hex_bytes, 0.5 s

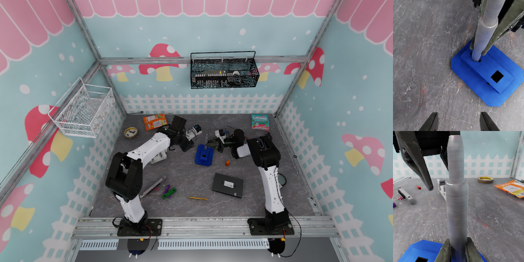R 65 789 543, -100 -1 -5, -5 -1 100, 16. L -30 746 515, 45 81 37, 54 9 -84, 43. Camera 876, 0 78 63, 100 0 0

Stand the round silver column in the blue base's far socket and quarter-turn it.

80E7F580B33E81B7E8FF68008008008008008008B6
